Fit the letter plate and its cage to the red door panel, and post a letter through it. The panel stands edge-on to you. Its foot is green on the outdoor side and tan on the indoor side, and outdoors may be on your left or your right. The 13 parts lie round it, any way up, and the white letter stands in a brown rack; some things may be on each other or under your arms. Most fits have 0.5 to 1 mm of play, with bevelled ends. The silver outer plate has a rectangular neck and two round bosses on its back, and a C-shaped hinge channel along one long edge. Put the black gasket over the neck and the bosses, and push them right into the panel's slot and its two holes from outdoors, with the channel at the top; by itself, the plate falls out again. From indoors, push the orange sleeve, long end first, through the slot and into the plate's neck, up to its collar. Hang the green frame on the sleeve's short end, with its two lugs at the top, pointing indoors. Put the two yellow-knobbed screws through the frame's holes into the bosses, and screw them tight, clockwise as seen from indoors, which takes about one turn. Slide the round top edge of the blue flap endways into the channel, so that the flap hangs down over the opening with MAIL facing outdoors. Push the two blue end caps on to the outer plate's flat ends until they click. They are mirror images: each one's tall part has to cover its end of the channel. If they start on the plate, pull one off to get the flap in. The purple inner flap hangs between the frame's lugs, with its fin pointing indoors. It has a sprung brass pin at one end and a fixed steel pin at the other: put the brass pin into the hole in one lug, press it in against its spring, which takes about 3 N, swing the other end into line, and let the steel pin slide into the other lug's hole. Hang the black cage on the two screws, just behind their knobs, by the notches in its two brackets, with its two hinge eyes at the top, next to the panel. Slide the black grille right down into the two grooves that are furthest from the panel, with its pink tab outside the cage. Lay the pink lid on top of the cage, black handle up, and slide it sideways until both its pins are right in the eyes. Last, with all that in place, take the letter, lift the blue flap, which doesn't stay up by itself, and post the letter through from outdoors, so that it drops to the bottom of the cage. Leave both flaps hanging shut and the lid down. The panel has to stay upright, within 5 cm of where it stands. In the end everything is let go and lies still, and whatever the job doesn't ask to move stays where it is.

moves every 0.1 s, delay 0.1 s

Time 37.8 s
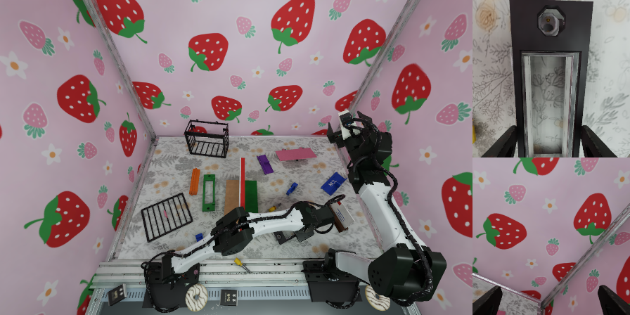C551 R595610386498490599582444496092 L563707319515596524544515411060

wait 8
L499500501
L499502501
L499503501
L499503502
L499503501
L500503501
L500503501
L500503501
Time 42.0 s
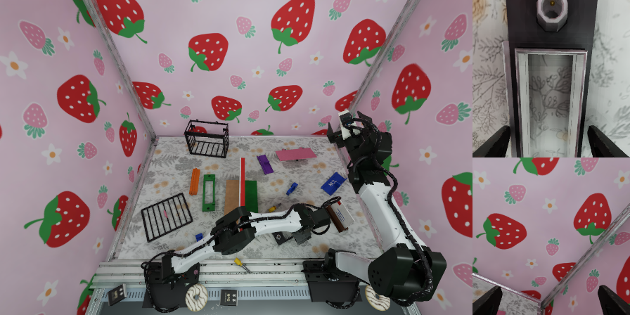C551 R595610386498490599582444496092 L562712320515596525545516412074

L502491499
L502491500
L502490499
L502490499
L502491499
L502491500
L502490499
L502490499
L502490499
L502490500
L502490500
L502491500
L502491500
L502491500
L502491501
L502491501
L501491501
L501491501
L501491501
L502490501
L502490500
L502490500
L502490499
L503490498
L503490499
L503490499
L503490499
L503490499
L503490499
L503490499
L503490499
L503490499
L502491499
L502492500
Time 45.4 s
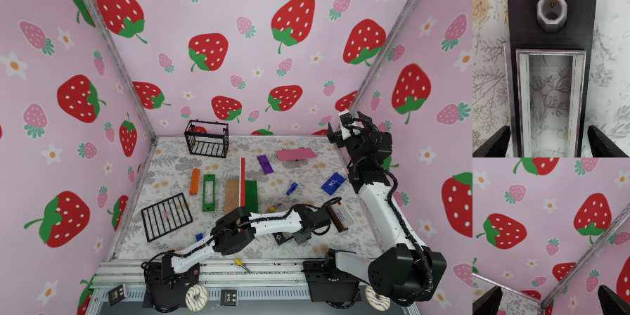C551 R595610386498490599582444496092 L562712320515596526545517412074

L502493500
L501494500
L501494500
L501494500
L501494500
L501495500
L501495500
L501496500
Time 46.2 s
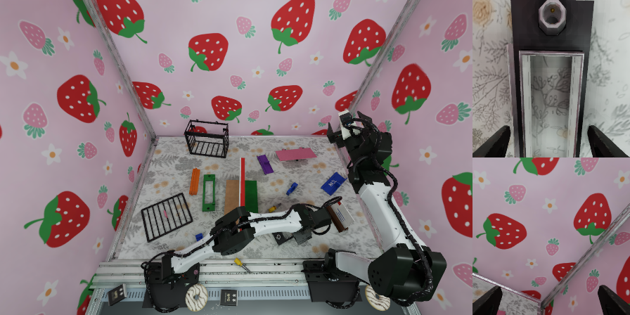C551 R595610386498490599582444496092 L562711320515595526545517412074

L501498500
L501498500
L501498500
L501498500
L501498500
L501498500
L501498500
L501498500500501499492
L501498500500500499492
L501498500500500499460
L501500499499500500460
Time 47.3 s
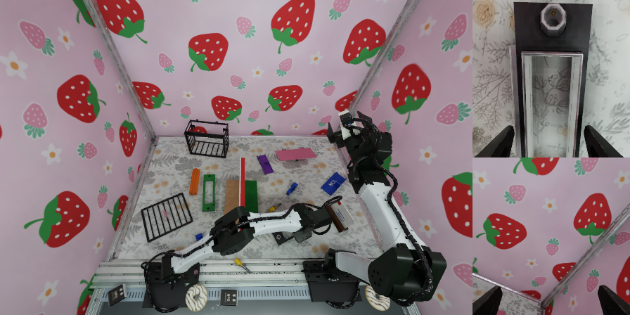C551 R595610386498490599582444496092 L562710320516595526545517412059

L501501499499500500460
L501501500500500500460
L501501500500500500460
L501501500500500500460
L501494500
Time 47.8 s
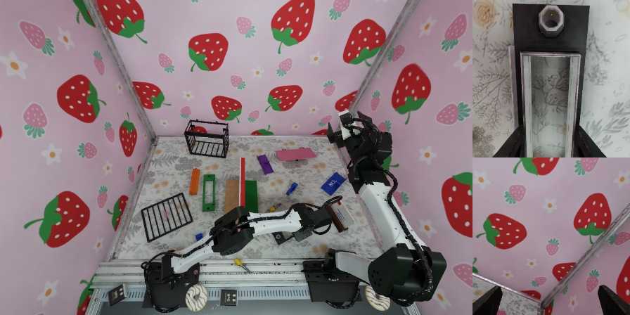C551 R595610386498490599582444496092 L562710320516595526545517412047

L500487500
L501476500
L503467500
L503466500
L502470500
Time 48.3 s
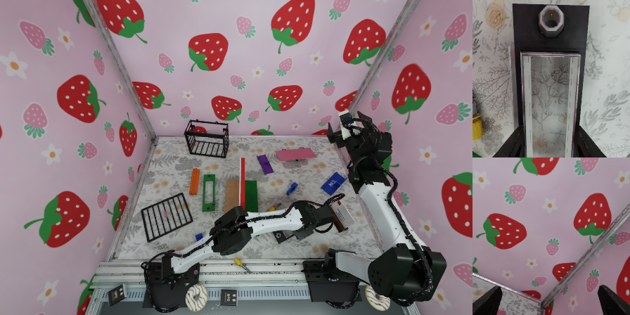C551 R595610386498490599582444496092 L562704320515595526544517412047

L499481499
L499488500
L500494500
L502494500
L504494501
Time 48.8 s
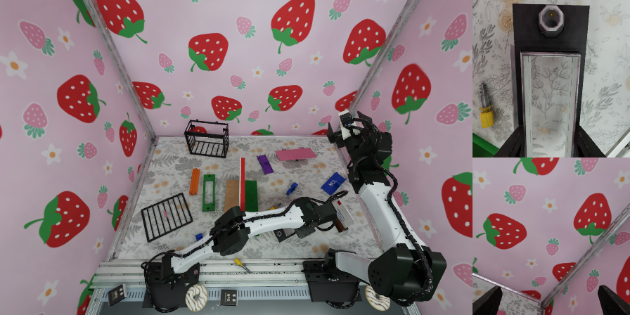C551 R595610386498490599582444496092 L561699319514596526544517412047

L505494501
L506493501500500497490
L506493501500500497490
L506494501500500497490
L505496501
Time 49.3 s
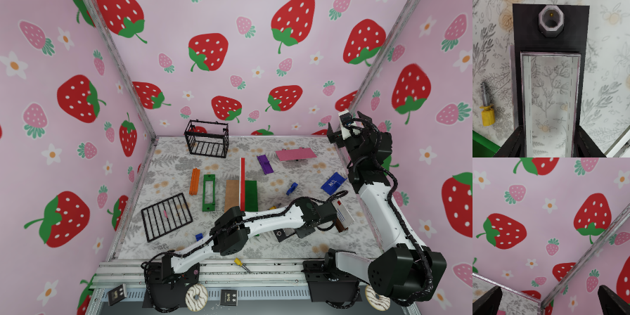C551 R595610386498490599582444496092 L561698319514596526544517412047

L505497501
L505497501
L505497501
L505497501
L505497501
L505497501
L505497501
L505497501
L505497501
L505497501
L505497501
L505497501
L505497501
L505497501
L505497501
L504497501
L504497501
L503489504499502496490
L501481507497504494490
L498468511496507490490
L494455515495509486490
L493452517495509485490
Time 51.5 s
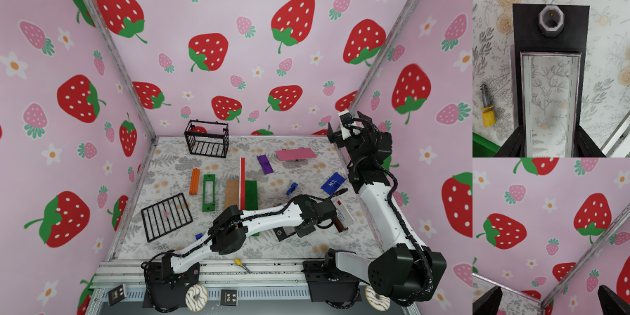C551 R595610386498490599582444496092 L561695320518596522541513410047

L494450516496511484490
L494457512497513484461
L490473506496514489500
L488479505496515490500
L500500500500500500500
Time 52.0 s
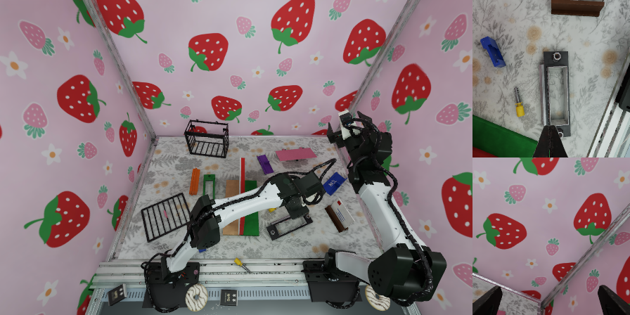C551 R595610386498490599582444496092 L556672327539591518533504406000

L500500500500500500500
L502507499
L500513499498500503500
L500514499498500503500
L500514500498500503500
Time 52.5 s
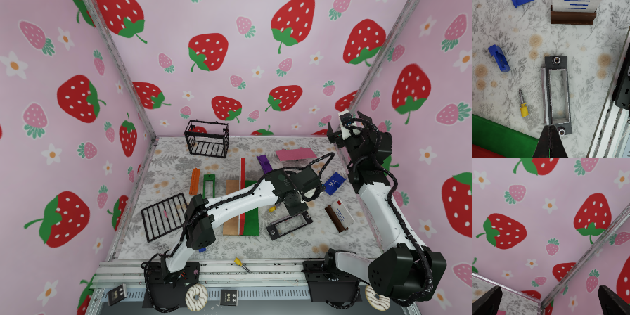C551 R595610386498490599582444496092 L555668327542589518532504405000

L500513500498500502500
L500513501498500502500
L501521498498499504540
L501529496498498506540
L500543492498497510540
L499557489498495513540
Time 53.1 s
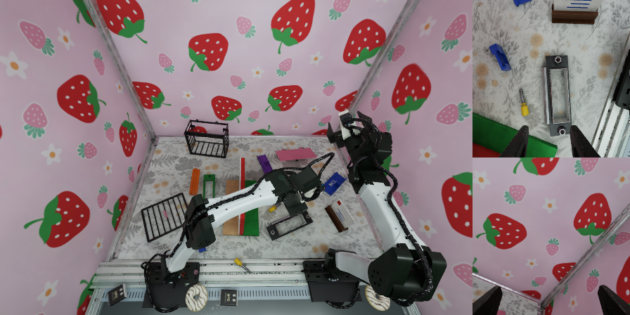C551 R595610386498490599582444496092 L555668327541589519533505406043

L500561488498496514539
L500568489498495515519
L500569491500494515500
L498568492500493515500
L498555494500495512500
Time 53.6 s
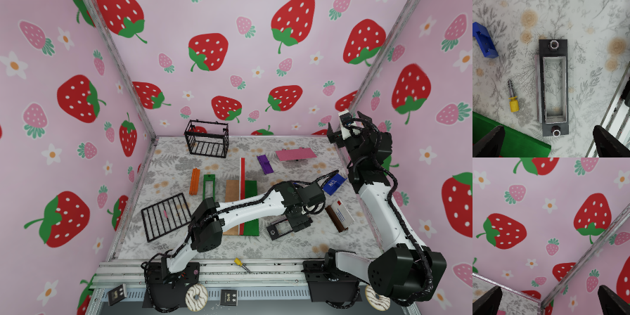C551 R595610386498490599582444496092 L555681322529593521535510407085

L498551497500495510500
L497548499500496509500
L497549499500496509500
L496551497500497509500
L496547497499498509500
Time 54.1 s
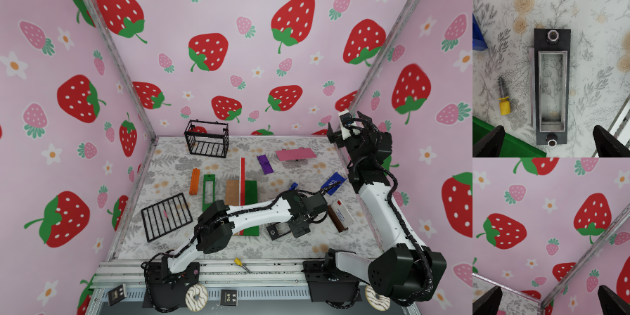C551 R595610386498490599582444496092 L556690321522595524538514409085

L496543499499498508500
L497539501499498506500
L497538501499498506500
L496538501499498506500
L496540501498499506500
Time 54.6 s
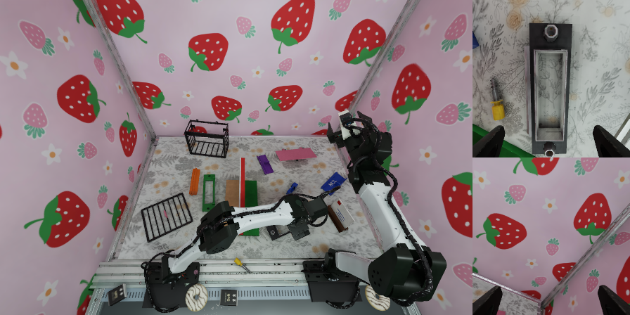C551 R595610386498490599582444496092 L557695321521595525539515409085

L494540501498499506500
L493537500498499507500
L493534499498499507500
L494532499498499506500
L493531500498499506500
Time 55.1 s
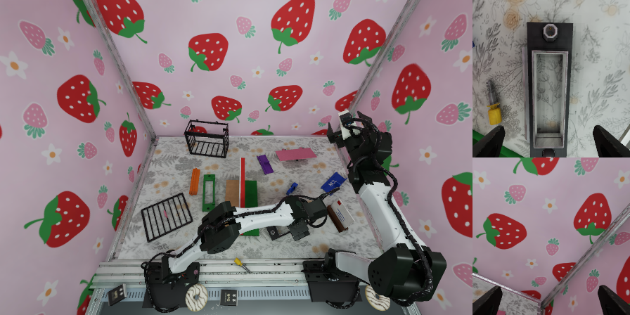C551 R595610386498490599582444496092 L557697321521595525539515409085

L493531500498499506500
L493531499498499507500
L492531499498499507500
L492531499498499507500
L492531500498499507500
L492531500498499507500
L492531500498499507500
L492531499498499507500
L492531499498499507500
L492528499498499506500
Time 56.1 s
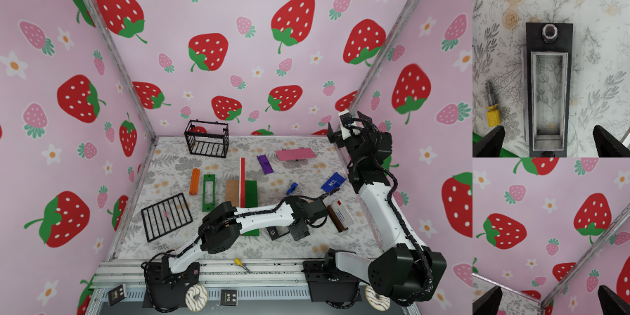C551 R595610386498490599582444496092 L557699321519595524539515409085

L493522499498499505500
L494519499499499504500
L495518499499499504500
L495518499499499504500
L494518500499499504500
L494518500499499504500
L494518500499499504500
L494518500499499504500
L494518500499499504500
L495517499499499504500
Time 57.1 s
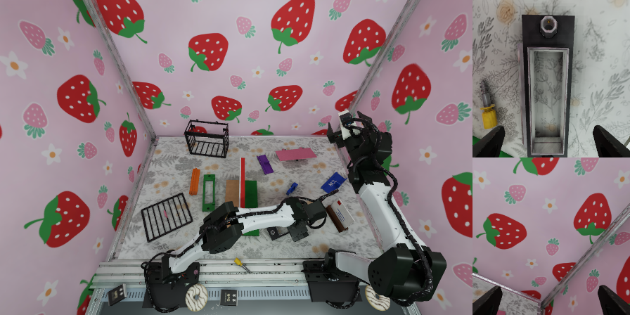C551 R595610386498490599582444496092 L556701321518595524538516409085

L497513499499499503500
L498506500
hold
hold
L501497500500500499500
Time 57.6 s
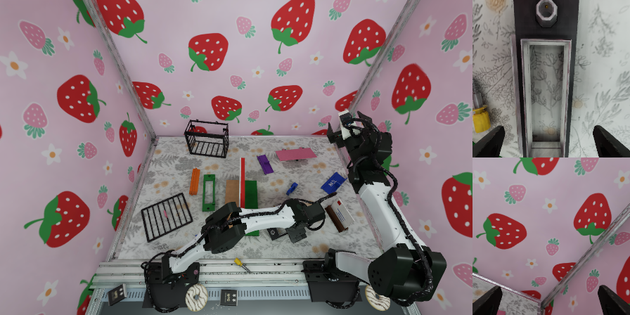C551 R595610386498490599582444496092 L556705320515596524539516409085

L502490502501500498500
L503487503502500497500
L503487502502500498500
L503487502502500497500
L503487502
L503487502
L503487501
L502487501
L502488501
L502488501
L502488501
L502488501
L502488501
L502488501
L502488501
L502488501
L502488501
L502488500
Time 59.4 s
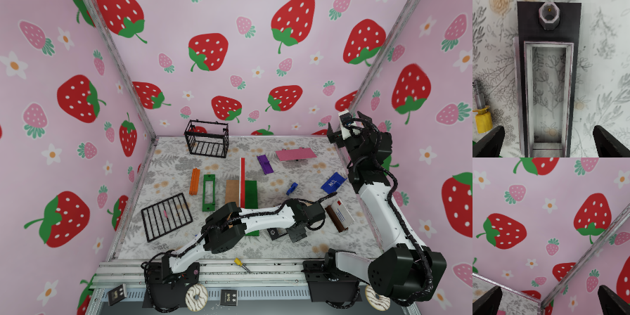C551 R595610386498490599582444496092 L556704321516596525539517409085

L502490500
L501493500
L500498500
hold
hold
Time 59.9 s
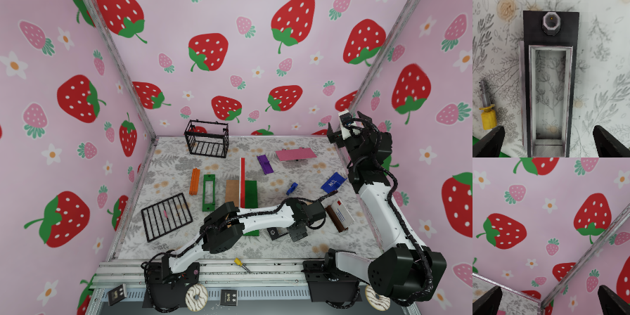C551 R595610386498490599582444496092 L556702321518595525539517410085

L501503501
L502507502
L503511503
L503515503499501501500
L502516502
L501519503
L501522503
L501525504498500502500
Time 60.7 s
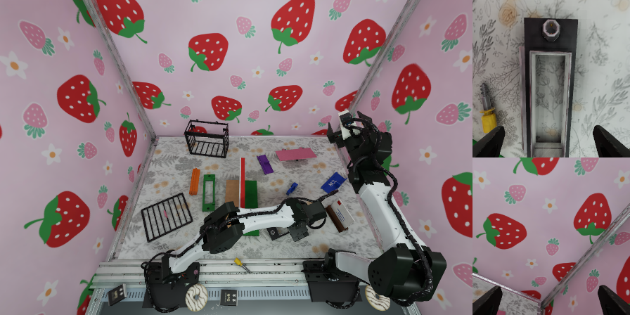C551 R595610386498490599582444496092 L558702321520595526540516410085

L501528504498501503500
L500531504498501504500
L498534503497501505500
L498532501497501505500
L497528501497501504500
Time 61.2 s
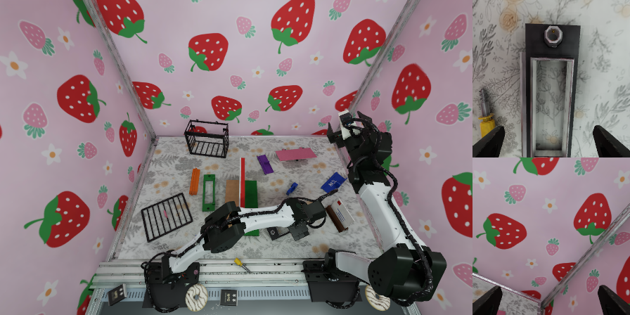C551 R595610386498490599582444496092 L559703323521594526540516410085

L498524500498501504500
L497524500497501504500
L496524500497501504500
L496524500497501504500
L496524500497501504500
L496524499497501505500
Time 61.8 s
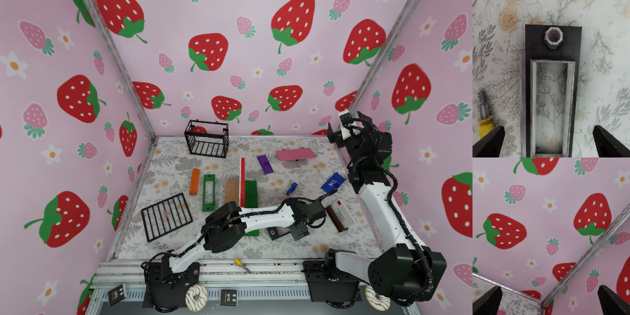C551 R595610386498490599582444496092 L559704323521594527541516410085

L496524499497501505500
L496522499497501504500
L497517499498501503500
L497515499498501503500
L497514499498501503500
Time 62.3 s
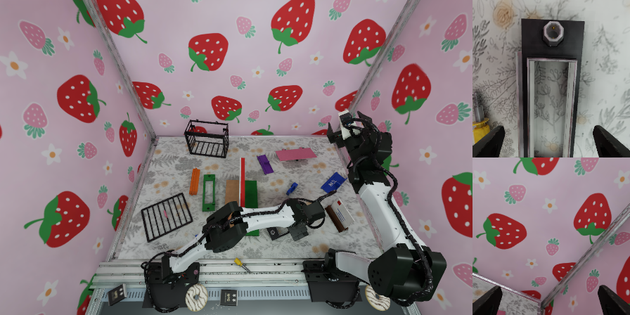C551 R595610386498490599582444496092 L559706323520595526540516410085

L497514499498501503500
L497514499498501503500
L497514499498501503500
L497514499498501503500
L497513499498501503500
L498511499
L499505499
hold
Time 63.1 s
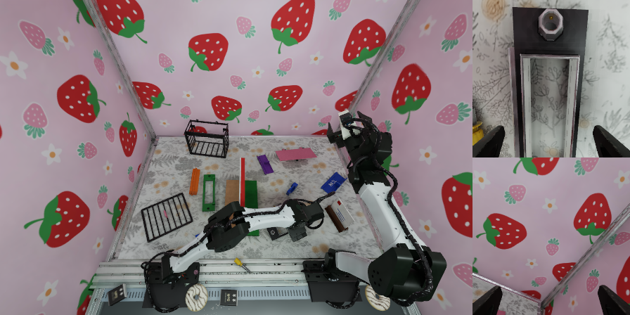C551 R595610386498490599582444496092 L558710323518595524539516409085

hold
hold
L499501500500500500460
L499501500500500500460
L499501500500500500460
L500500499500500500460
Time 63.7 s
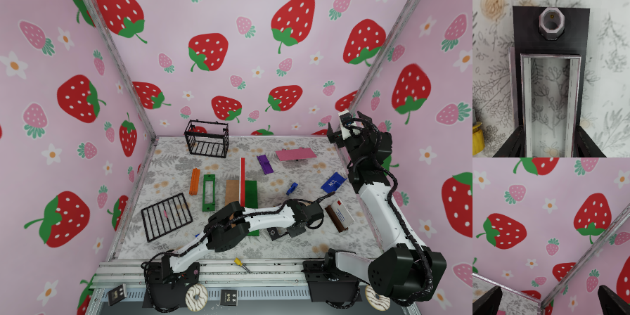C551 R595610386498490599582444496092 L558710323517595524539516409047

L500500499500500500460
L500501499500500500460
L500495499
L500490499
L500481499
L499471499
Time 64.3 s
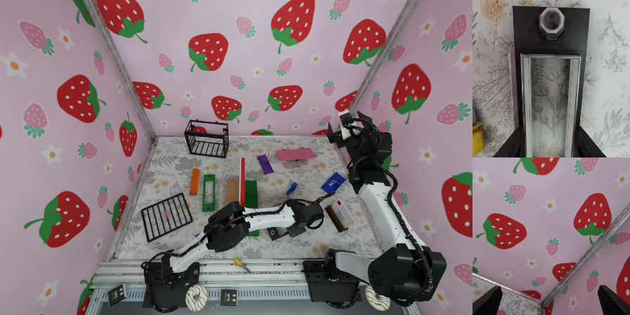C551 R595610386498490599582444496092 L558710323517596524539516409047

L500467499
L504464501
L505469502502500497490
L505474502502500496490
L505479502502500496490
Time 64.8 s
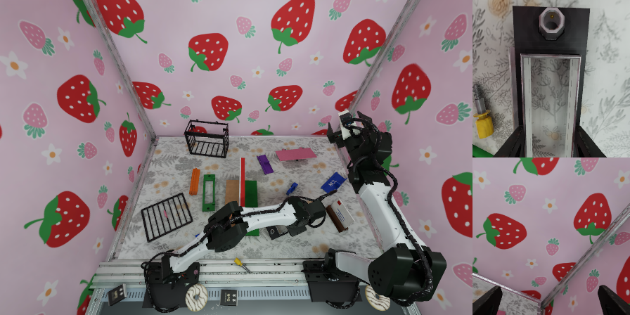C551 R595610386498490599582444496092 L557705322514596522538515409047

L505480502502500496490
L506480502502500496490
L506480502502500496490
L507480503502500496490
L508479503502500495490
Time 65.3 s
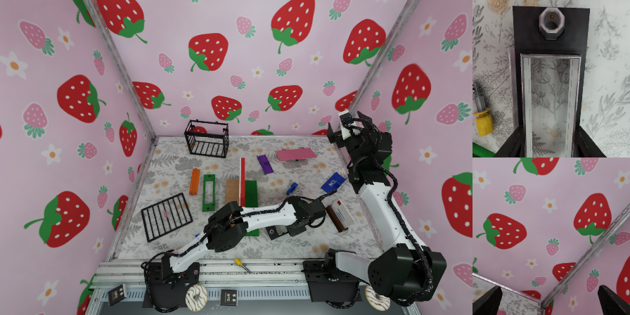C551 R595610386498490599582444496092 L556705322513597522538515409047

L508479503503500495490
L508480503503500495490
L508481503503500495490
L508481504503500495490
L508481503503500495490
L508481503503500495490
L508481504503500495490
L508481503503500495490
L508481503503500495490
L508481503503500495490
L508481503503500495490
L508481504503500495490
L508481504503500495490
L507482503502500496490
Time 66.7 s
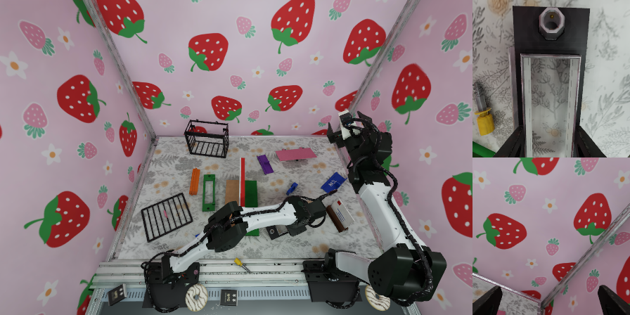C551 R595610386498490599582444496092 L556704322514597522538515409047

L505484503502500496490
L505485503502500496490
L504487502502500497490
L503487502502500497490
L502478504501501495490
L501469507500503492490
L499455510498506489490
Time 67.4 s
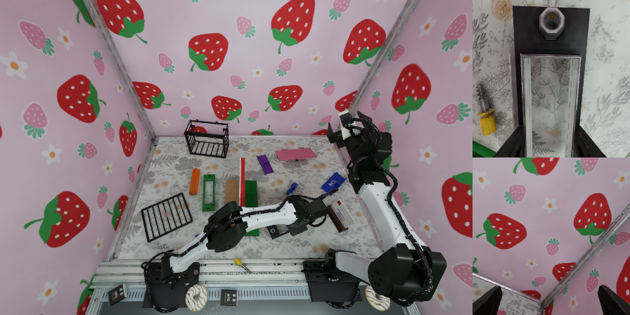C551 R595610386498490599582444496092 L557703322515597521537515408047

L497441513497508485490
L497434512498510483490
L495432509499511482490
L495437505499513482490
L495440503499514482490
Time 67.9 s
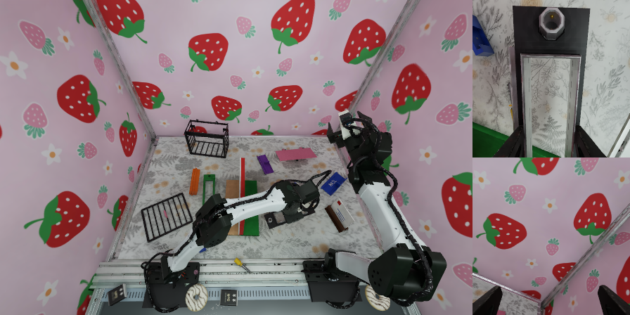C551 R595610386498490599582444496092 L553686328529594516531507405047

L499454501499511485490
L499453501501511484490
L497450499501512483490
L494443499502513481490
L492434501504514478490
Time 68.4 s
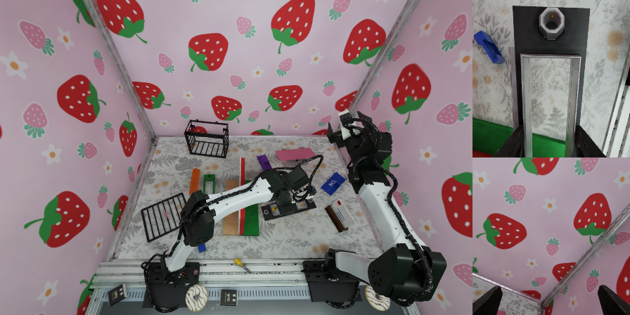C551 R595610386498490599582444496092 L549676330539591511521502402047

L491431500505514477490
L493434498506515477490
L493437496507516477490
L492440494508516477490
L492443494508515478490
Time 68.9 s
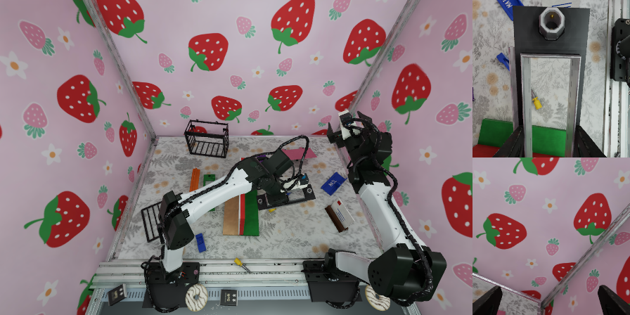C551 R595610386498490599582444496092 L541657332557582508508504400047

R498500497501498501500 L492440492509515477490
R495499494502496502500 L491437491511516476490
R494499493503495503500 L492441490511515477490
R489498486506490504500 L490439488512516477490
R485495480508487506500 L488439487513516476490
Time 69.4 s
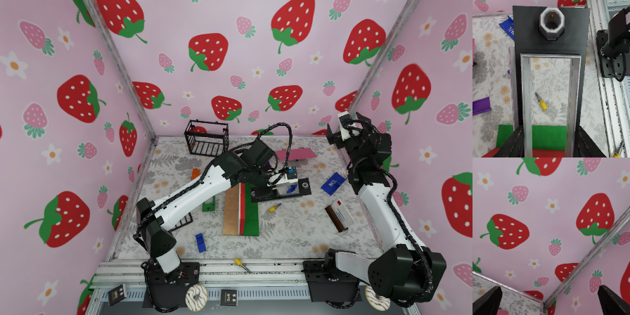C551 R594611386495490599583445499092 L534645331568573506498511401047

R483493478509486506500 L490444487513515477490
R478489475510483506500 L488444484514516477490
R475489473511481506500 L487442482516516477490
R477492475509483506500 L490447483515515478490
R473493473509481506500 L487446481517515478490
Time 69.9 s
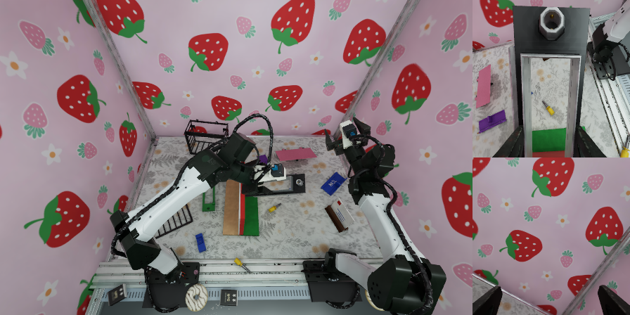C551 R588611378480481596586450508092 L525632328579562505489523403047

R471493471509479505500 L485445479518516477490
R474496474507482504500 L488451481516515479490
R472496471507480504500 L487450479518515479490
R469498468506479504500 L486450476519516479490
R473500473505482503500 L490457479517514481490
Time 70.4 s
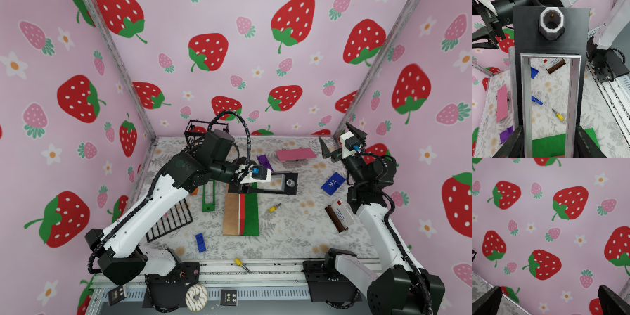C551 R578610367459470586585454525092 L516620322587548504482540410047

R471501471504480502500 L492461480516513483490
R468501469504479502500 L495465482514512484490
R471504473502481502500 L498471486512510486490
R469505470502480501500 L500475490509508488490
R468506469502479500500 L503476491508507489490
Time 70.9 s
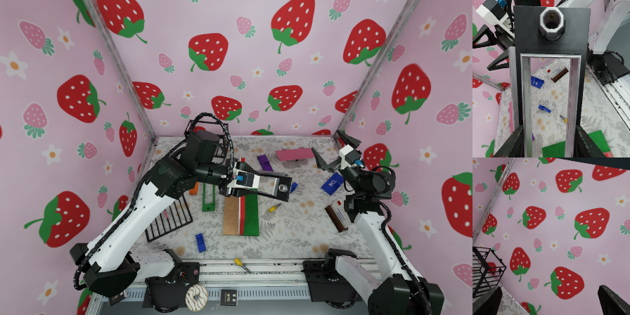C551 R569610357443465574579453539092 L513614318591542503480550415047

R472508473501481500500 L504477493507507489490
R471508471501480500500 L504478493507506489490
R470509469500480499500 L504478493506506489490
R472509473499482499500 L503478493506506490490
R472509471500481498500 L503477493506506490490
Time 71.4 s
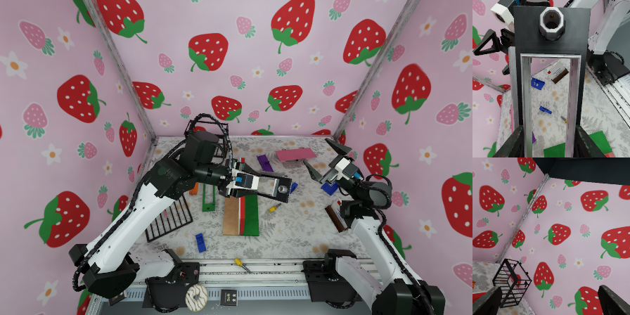C551 R557611344425462555566449556092 L513614318591541502479551416047

R471510471499480498500 L503477493506506490490
R475513476497483498500 L503477493506506490490
R474512474498482498500 L503477494506506490490
R473511471498481497500 L503477494506506490490
R476511476497483498500 L503477494506505490490
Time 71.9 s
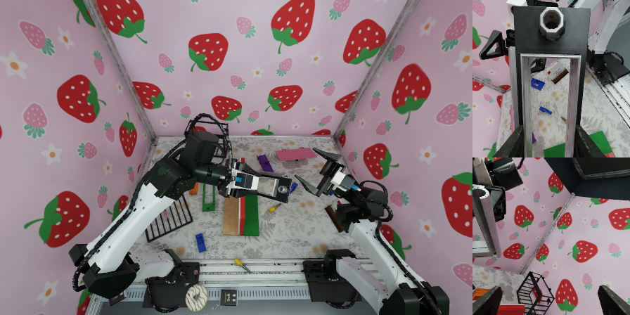C551 R548612334414463536552445566092 L513614318591541502479551416047

R475511475497482497500 L503477493506505490490
R475511475497482497500 L504477493506505490490
R477511478497484497500 L504477493506505490490
R480509482497487497500 L504477493506506490490
R482508487496489497500 L503477493506506490490
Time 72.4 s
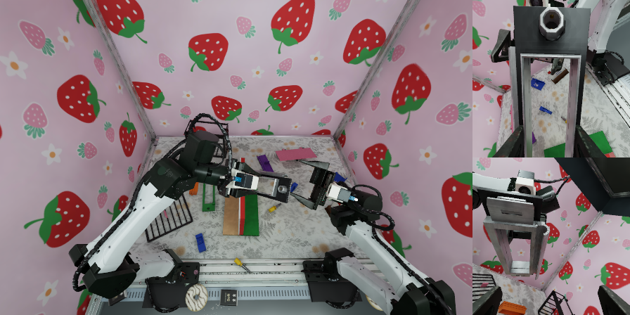C551 R538612322407464513533440573092 L512614318591541502479551416047

R482508489496491497500 L503477493506505490490
R484507493496493497500 L504477493506505490490
R487506497496495497500 L504478493506505490490
R489503502496497498500 L503477493506505490490
R489502505496499498500 L503478493506505490490
